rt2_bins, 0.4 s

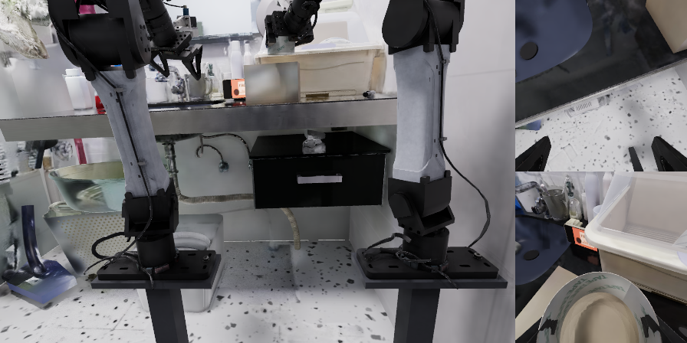R 424 -14 903, 86 35 -36, 38 -93 1, 78. L 290 242 828, 62 -9 -78, -33 -93 -16, 94. Camera -406 6 760, 96 8 -27, 7 -100 -6

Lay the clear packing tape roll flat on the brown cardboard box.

0 127 156 124 127 128 141 72 128 128 128 128 128 128 0
